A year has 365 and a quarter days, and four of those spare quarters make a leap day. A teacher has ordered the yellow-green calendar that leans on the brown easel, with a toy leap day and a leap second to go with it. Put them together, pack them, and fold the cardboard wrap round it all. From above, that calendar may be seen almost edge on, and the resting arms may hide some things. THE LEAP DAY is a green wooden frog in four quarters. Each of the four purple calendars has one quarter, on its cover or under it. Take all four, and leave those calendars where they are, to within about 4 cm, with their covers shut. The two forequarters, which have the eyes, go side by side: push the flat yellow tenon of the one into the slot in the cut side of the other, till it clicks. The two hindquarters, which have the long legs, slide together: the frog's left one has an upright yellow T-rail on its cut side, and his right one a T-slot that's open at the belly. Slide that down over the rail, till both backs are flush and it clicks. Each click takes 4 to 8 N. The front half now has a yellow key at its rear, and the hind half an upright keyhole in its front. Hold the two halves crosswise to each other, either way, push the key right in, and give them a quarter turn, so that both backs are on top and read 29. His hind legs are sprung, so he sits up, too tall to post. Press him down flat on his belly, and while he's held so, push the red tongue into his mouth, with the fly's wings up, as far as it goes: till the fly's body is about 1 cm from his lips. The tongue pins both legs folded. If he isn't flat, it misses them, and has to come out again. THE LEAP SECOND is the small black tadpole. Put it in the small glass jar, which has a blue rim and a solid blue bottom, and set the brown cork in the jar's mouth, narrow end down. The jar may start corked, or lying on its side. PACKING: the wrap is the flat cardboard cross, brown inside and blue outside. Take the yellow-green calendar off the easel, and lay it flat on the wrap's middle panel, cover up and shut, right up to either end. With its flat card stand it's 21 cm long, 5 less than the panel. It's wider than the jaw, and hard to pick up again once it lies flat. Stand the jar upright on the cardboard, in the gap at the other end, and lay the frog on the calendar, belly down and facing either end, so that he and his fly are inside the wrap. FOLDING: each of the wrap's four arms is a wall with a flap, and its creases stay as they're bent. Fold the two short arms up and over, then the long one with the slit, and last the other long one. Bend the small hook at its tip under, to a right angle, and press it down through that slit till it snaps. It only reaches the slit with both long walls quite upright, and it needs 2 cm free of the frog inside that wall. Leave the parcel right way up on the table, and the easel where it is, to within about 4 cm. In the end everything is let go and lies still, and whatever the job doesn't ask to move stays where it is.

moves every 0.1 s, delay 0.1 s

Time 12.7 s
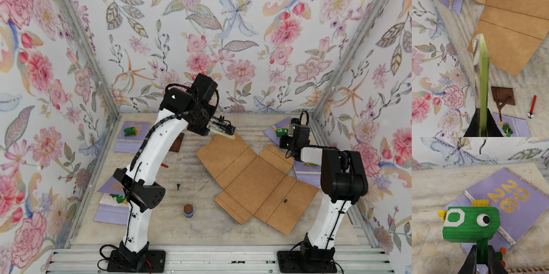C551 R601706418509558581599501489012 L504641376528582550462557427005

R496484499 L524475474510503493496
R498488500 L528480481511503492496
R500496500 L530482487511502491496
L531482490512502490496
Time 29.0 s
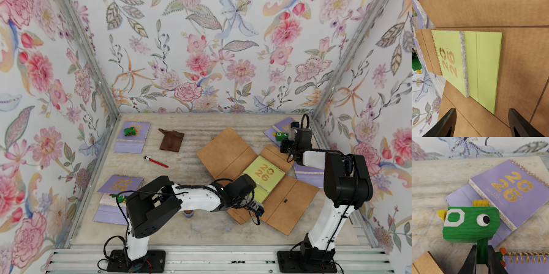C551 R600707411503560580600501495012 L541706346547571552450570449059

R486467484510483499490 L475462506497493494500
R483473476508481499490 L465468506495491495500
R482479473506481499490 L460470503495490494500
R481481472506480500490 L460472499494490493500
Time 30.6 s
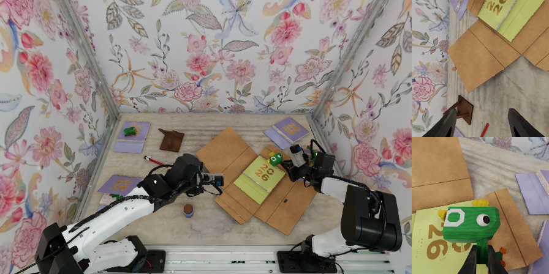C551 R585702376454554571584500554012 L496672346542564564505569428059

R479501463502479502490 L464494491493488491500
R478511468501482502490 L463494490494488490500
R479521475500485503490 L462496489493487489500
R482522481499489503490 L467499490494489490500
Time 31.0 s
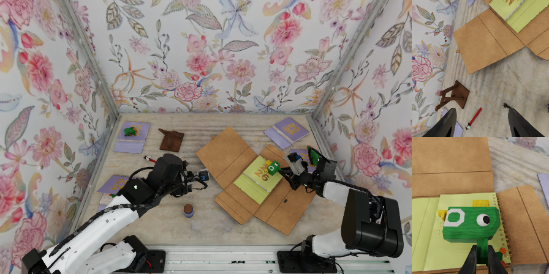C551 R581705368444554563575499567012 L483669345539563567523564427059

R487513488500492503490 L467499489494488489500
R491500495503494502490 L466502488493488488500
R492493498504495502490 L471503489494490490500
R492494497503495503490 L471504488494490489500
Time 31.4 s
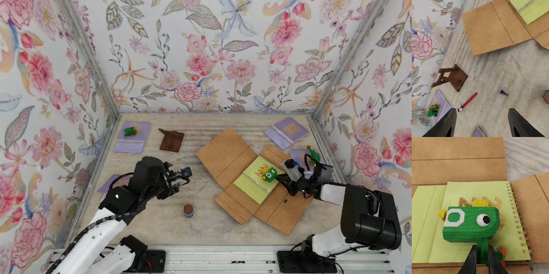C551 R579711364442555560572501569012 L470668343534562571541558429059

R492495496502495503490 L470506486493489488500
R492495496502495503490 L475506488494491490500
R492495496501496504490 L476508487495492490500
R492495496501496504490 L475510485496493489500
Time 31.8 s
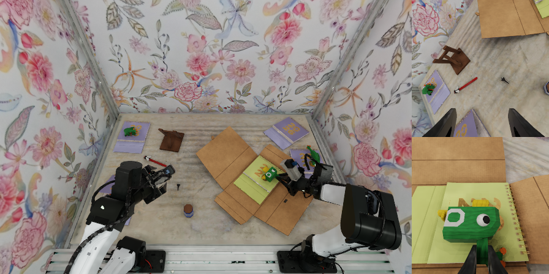C551 R579711365442555560572499570012 L459669340529562573557550435059

R492496496501496504490 L478510488496494491500
R492496495501496504490 L480512486496494490500
R492496495500496504490 L482513485497495489500
R492496495500496504490 L483511487498495491500
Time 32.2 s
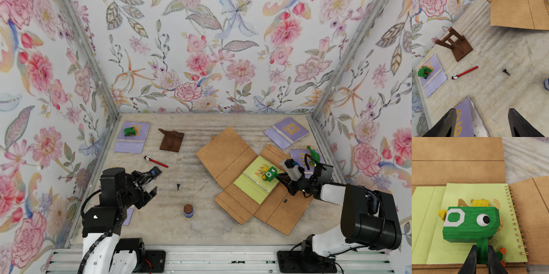C551 R579710365442555560571499570012 L448673337524563574571540443059

R492497495500496504490 L485514486497496490500
R492496495500496504490 L486516486497497488500
R492496495500496504490 L485516488498496489500
R492496495500496504490 L487519487498497489500
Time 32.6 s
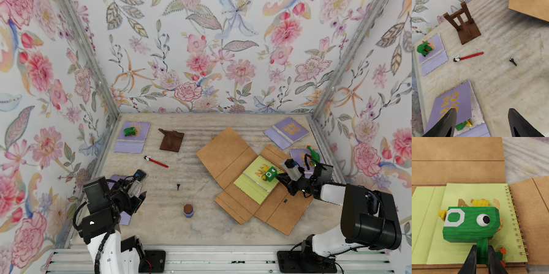C551 R579710365442555560571499570012 L437678334518564575584530454059

R492496495500496504490 L489521488499498488500
R492497495500496504490 L487519488499496489500
R493497495500497503490 L488521488500496489500
R495498496500497502490 L488522488501496490500
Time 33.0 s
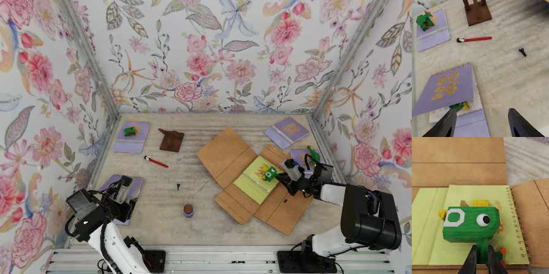C551 R579710365440553560571499571012 L428687330515567573592518465059

R495499496 L488522489502496490500
R496499496 L488525490502496492500
R496500496 L489524492503497495500
R496500496 L489523494504497498500
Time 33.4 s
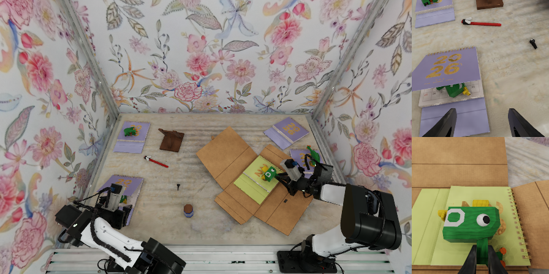C551 R578710365439553560570499572012 L422696325515568572597506475059

R496500496 L489517497505498500500
R497500496 L490511505505500502500
R497500496 L492507511505502503500
R497500496 L493504514504502503500
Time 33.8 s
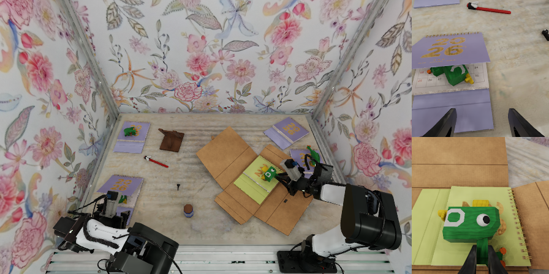C551 R578709365439552559570499572012 L418704323513568572598503480059

R497500497 L495503513503500501500
R497500497 L495503511
R498500497 L495504509
R498500497 L495505507
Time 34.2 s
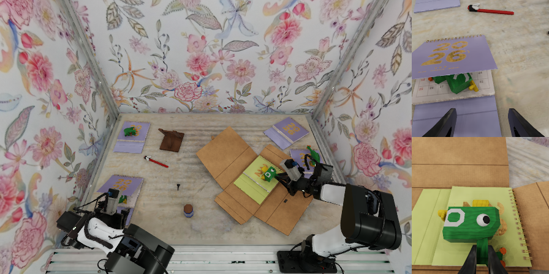C551 R578709364439552559569499572012 L417706326513567573597505478059

R498500497 L495505507
R498500497 L496504506
R498500497 L498502504
R498500497 L499500502
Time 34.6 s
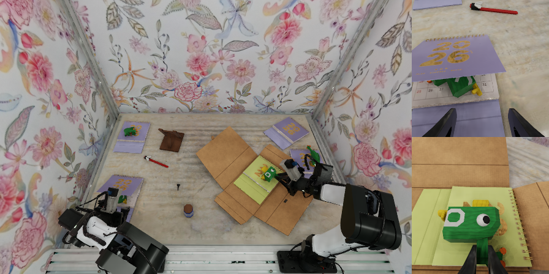C551 R578709364439552559569500572012 L416708329514567573598503479059

R498500497
R499500498
hold
hold
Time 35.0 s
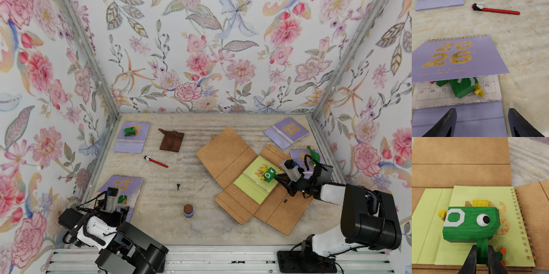C551 R577710364438553558569501572012 L415708329513567573598504480059

hold
hold
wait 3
R500504501499501501490 L498501507499493500500
R500509502 L494502513499486501500
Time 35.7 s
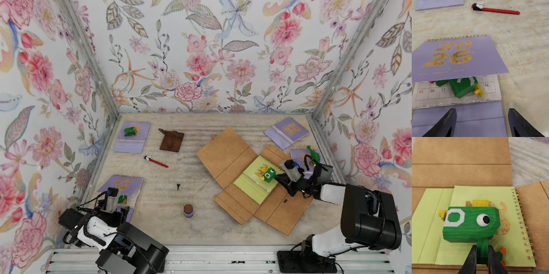C551 R577710364438553558569501573012 L416708329513567573598503480059

R500514503 L489504517498479501500
R501517505 L480505519497473500500
R501512505 L477508518496470499500
R501505505 L475508517496470499500
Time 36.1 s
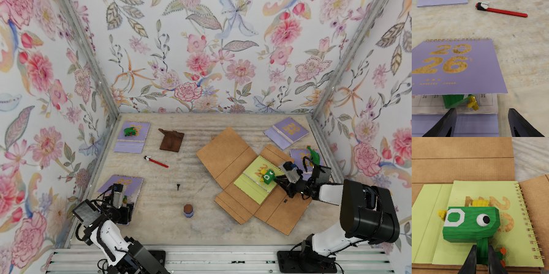C551 R577714363438553557569503573012 L418710334505569573599503490059

R501501505 L475507514497472500500
R501501504 L474502513499475501500
R500502503 L476500512500478502500
R500502503 L478498511501480503500
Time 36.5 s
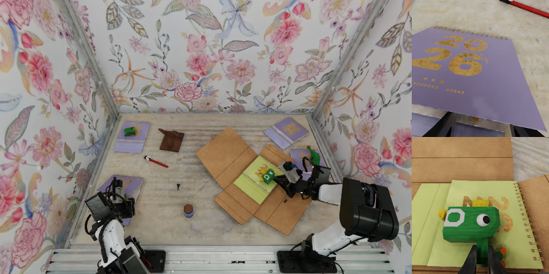C551 R577714364438553558569501573012 L416714337495573568600500508059

R500502502 L480498511501482504500
R500502502 L481498510501484503500
R500502502500502500514 L483496508502488504500
R500502502500502500510 L485495505502490503500
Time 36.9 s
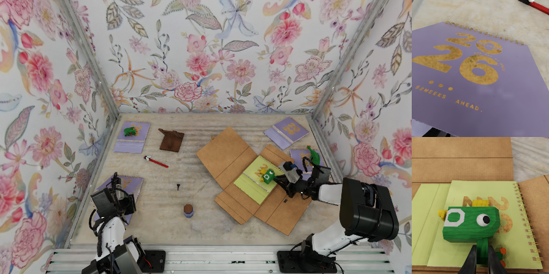C551 R577714364438553558569501573012 L413716339486574565598500522059

R500502502500501500508 L487496503501493503500
R502502503 L489496503501495503500
R502502503 L490496503501496503500
R502502503 L490496503501496503500
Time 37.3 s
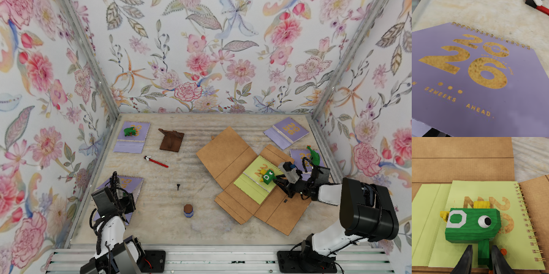C551 R577714364438552558569501573021 L412716340484574565597500525059

R502502503 L490496503501496503500
R501501504 L490496503501496503500
R500500505 L491496503501496503500
R500501505 L491496503501496503500
R500501505 L492496502501497503500
R501501505 L493496502501497502500
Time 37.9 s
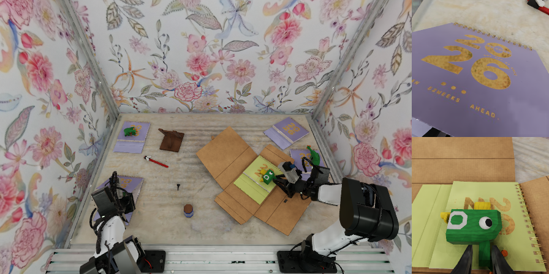C551 R576714364437552558568501573021 L412716340482574565596500526059

R502501504 L494495503501498502500
R502501504 L494495503501498502500
R502501504 L494496503501498502500
R502501504 L494496503501498502500
R502501504 L494495503501498502500
R502501504 L494495503501498502500
R502501504 L494496503501498502500
R502501504 L494495503501498502500
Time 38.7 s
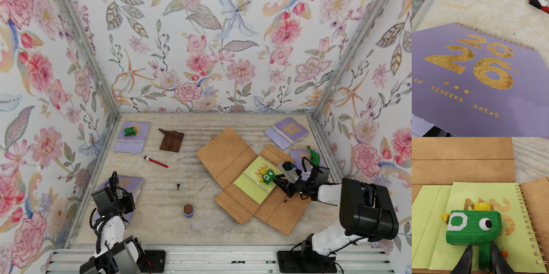C551 R576714364437552558569502573021 L411716340482574564596501527059

R502501504 L494495503501498502500
R502501503 L494496502501498502500
R502500502 L494496503501498502500
R502500502 L494495503501498502500
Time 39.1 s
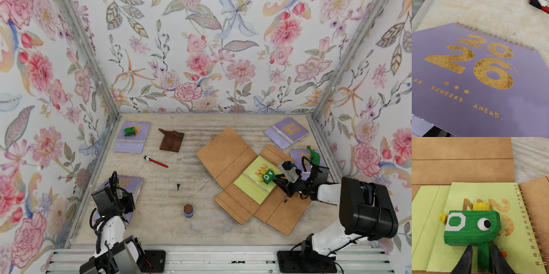C551 R576714365437552558569502572021 L411716340482574564596501527059

R502500501 L494495503501498502500
R502500501 L494496502501498502500
R502501501 L494496503501498502500
R502500501 L494495503501498502500
R502500501 L494495503502498502500
R502500501 L494496503501498502500
L494495503501498502500
R502500501 L494495503501498502500
L494495503502498502500
L494495503502498502500
L494495503501498502500
L495496503501498502500
L495495503501498502500
L494495503502498502500
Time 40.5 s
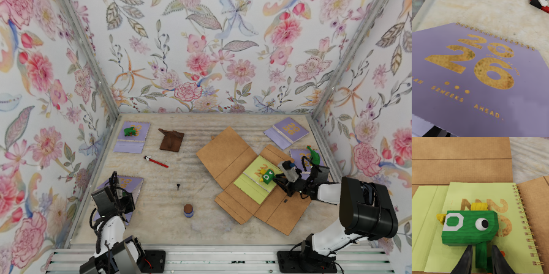C551 R577714365438552559569501572021 L411716340481574564596501527059

L494495502502498502500
L494495503
L495496503
L495496503
L495495503
L495495503
L495495503
L495495503
L495495503
L495496503
L496496503
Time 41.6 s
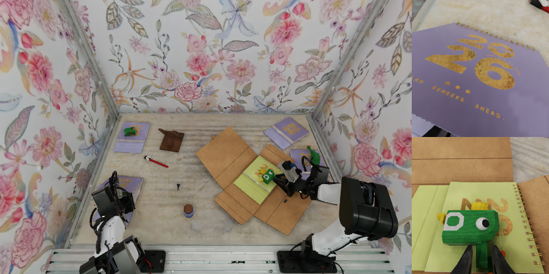C551 R577714365438553558569502572021 L411716340481574564596501527059

L497496502
L497497502
L498497502
L498498502
L498497502
L498498501
L498498501
L498498502
L498498502
L498498502
L498498501
L499498501
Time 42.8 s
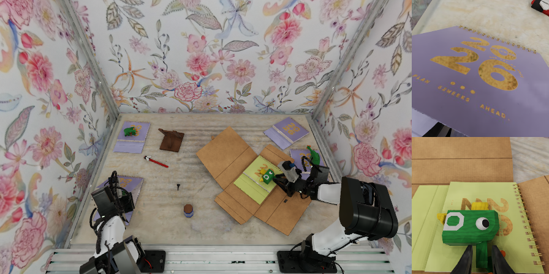C551 R577714365438553558569502572021 L410715340480573565596502528059

L499498501
L499498501
L499498501
L499498501
L499498501500500500460
L499499501500500500460
L499498501500500500460
L499498501500500500465
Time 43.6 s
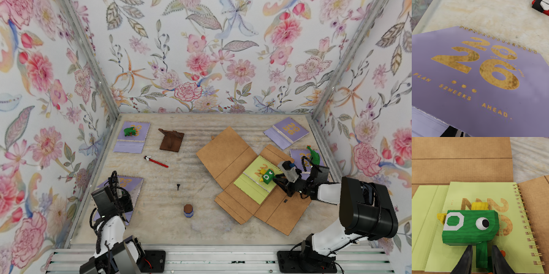C551 R577714365438553558569502572021 L410715340479573565596502528035

L499498501500500500465
L499498501500500500465
L499498501
L499498501
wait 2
L495485493502501501490
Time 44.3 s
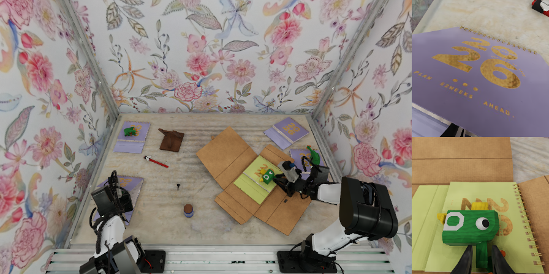C551 R577714365438553558569502572021 L410715340479573565596502528035

L490471484503501502490
L491457477503502503490
L499455474501505501490
L512461475497508498490
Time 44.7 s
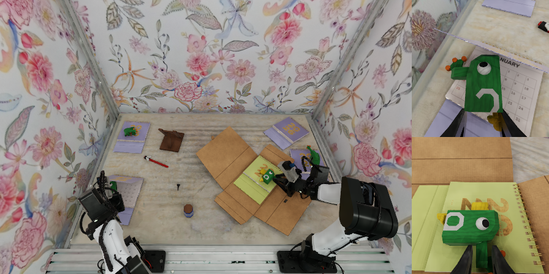C551 R577714365438553558569502572021 L403702336471568568594506535035

L521465477494510495490
L538478490494513493490
L549488500495514493490
L555498505495513493490
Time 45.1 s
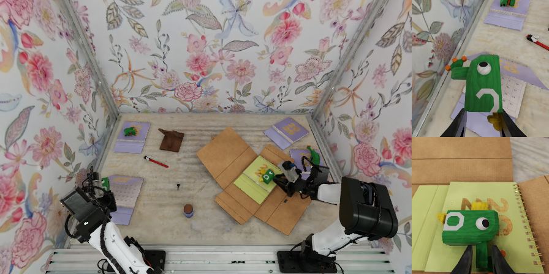C551 R577714365438553558569502572021 L406687331474567569595508529035

L550499507496509494490
L540494509499504496490
L535493512500502497490
L521495508501498498490
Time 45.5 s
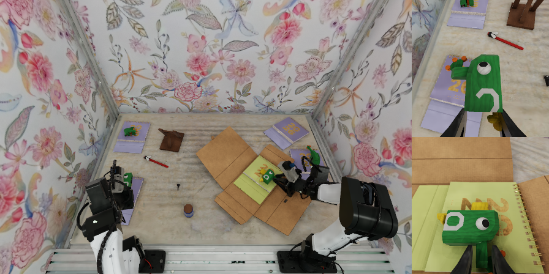C551 R577714365438553558569502572021 L425685336490570571599504510035

L520495510500498498490
L522497513500498498490
L533497518499502499490
L523496515
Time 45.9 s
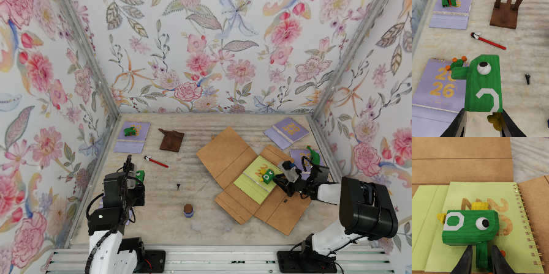C551 R577714365438553558569502572021 L436685338497572569600501503035

L521493517503498499490
L523491518505499499490
L534490521505503499490
L526491518504502499490
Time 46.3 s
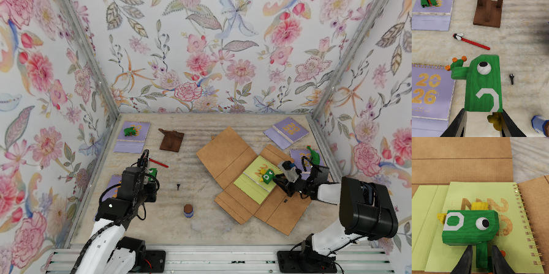C551 R577714365438553558569502572021 L444685341501574568600501498035

L525491519504501499490
L529491520505502499490
L538491521505504499490
L529491518505503499490
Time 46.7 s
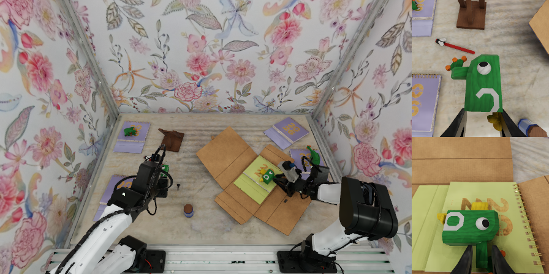C551 R577714365438553558569502572021 L457685346507575566599501489035

L528493518505502498490
L531492519506503498490
L540494521505506499490
L531494517505504499490
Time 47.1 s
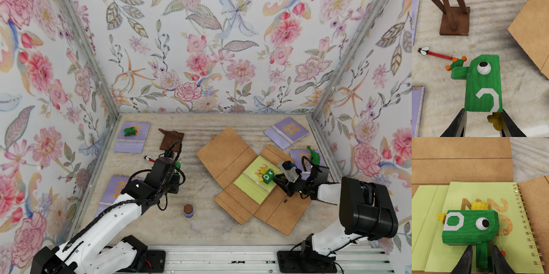C551 R577714365438553558569502572021 L468685350511575566599501483035

L531494517505504498490
L533494517505505498490
L542496519504508499490
L534497516504506499490
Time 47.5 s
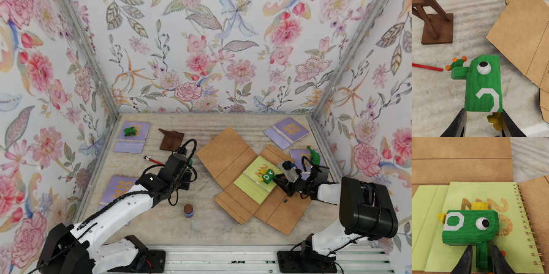C551 R577714365438553558569502572021 L478686355516574565597500476035

L534497515504507499490
L537498515503508498490
L544499517503511499490
L537499513503510499490
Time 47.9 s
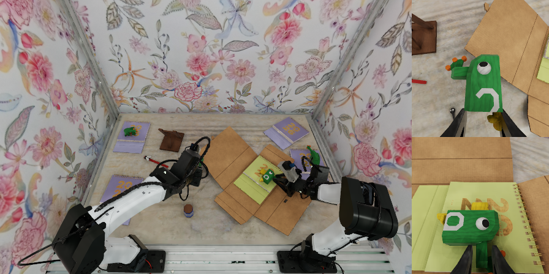C551 R577714365438553558569502572021 L489686359521574564595500469035

L538500512503510499490
L540501513503510499490
L547503516503511499490
L536503512502509499490
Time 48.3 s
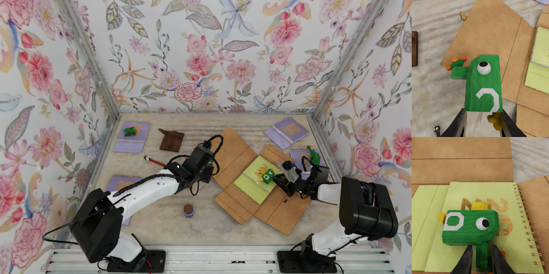C551 R577714365438553558569502572021 L499687363525574562593500462035

L536503511502509498490
L538502512503509498490
L547505515503511499490
L537505510502509499490
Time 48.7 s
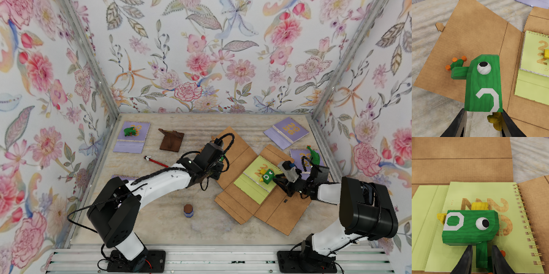C551 R577714365438553558569502572021 L511689368531574560589500454035

L536506510502510499490
L537506510502510499490
L546507514503511499490
L537507508502510499490
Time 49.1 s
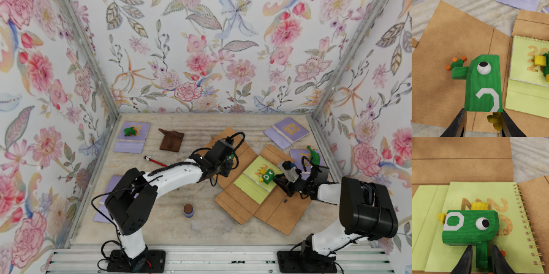C551 R577714365438553558569502572021 L522692372536573558585500448035

L536510507502510500490
L537510508501510500490
L545512512501511500490
L534512506501509500490
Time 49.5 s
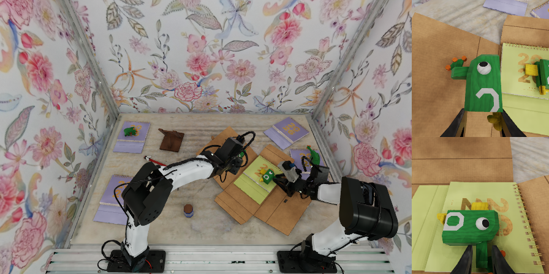C551 R577714365438553558569502572021 L533694376540572556581500442035

L531517503500510501490
L532519504500510502490
L537520507500510502490
L530520503499509502490
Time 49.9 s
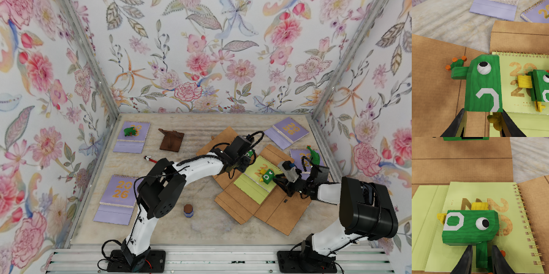C551 R577714365438553558569502572021 L543698380544572553577500436035

L521523495498507503490
L515522491499504503490
L514521491499503502490
L513520492
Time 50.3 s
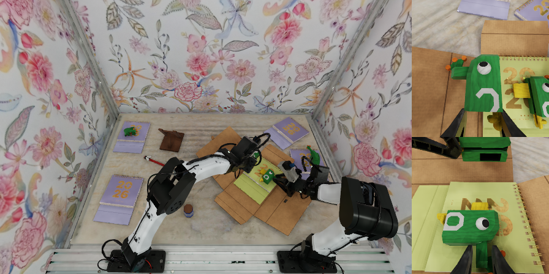C551 R577714365438553558569502572021 L549703380546573550574501432035

L512517495
L511514497
L512511498
L512510498
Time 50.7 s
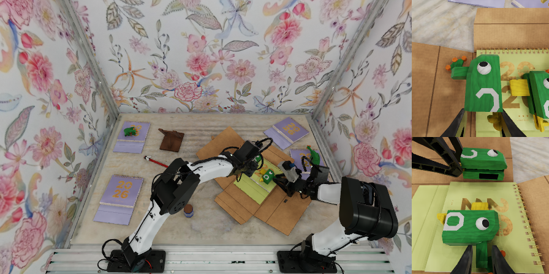C551 R577714365438553558569502572021 L551707379545575548572501431035

L512510498
L510509499502499499490
L508508500
L506506500
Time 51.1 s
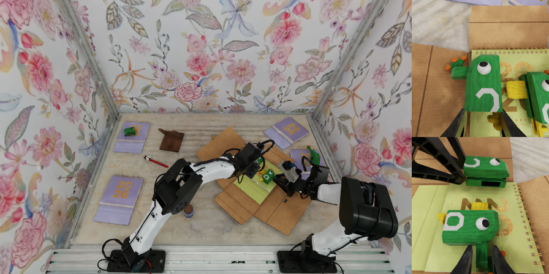C551 R577714365438553558569502572021 L553709378546575548572501431035

L505504500
L505504500
L505505500
L505505500
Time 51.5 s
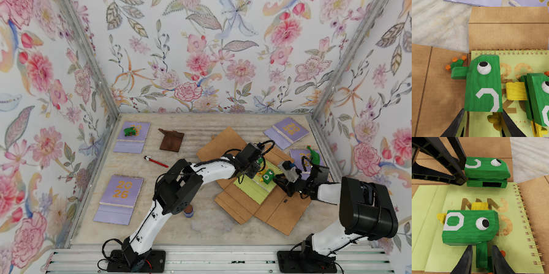C551 R577714365438553558569502572021 L554709378546574549573501431035

L505505500
L505505500
L504505500
L504505499
L504505499
L504506500
L504505499
L504505499
L504506499
L504506499
L504505499
L504506499
L504506499
L504506499
L504506499
L504506499
L503506499
L502505499
L501503500
